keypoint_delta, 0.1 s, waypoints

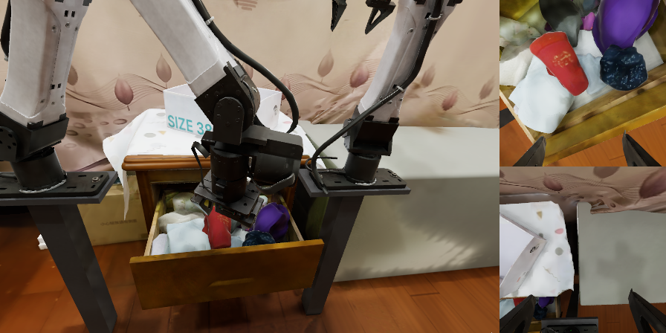R 262 -33 718, -5 88 46, 99 0 11, 92. L -26 317 360, -3 95 30, 93 14 -35, 72. Camera 523, 3 49 87, 100 -6 0

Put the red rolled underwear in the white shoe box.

R500500500 L496486507509495520491503490
